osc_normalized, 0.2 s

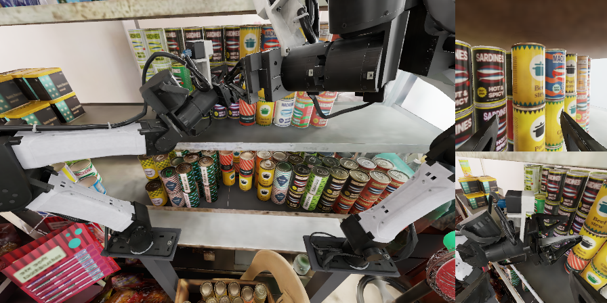R 91 -1 489, 67 71 -21, 73 -68 3, 83. L 232 31 466, 68 -61 41, -67 -75 -1, 64. Camera -245 5 570, 79 8 -60, 8 -100 -4

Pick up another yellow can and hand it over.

[-0.001, 0.002, 0.007, 0.002, 0.000, 0.003, -0.84, 0.013, -0.006, 0.012, -0.017, -0.011, 0.004, -0.42]
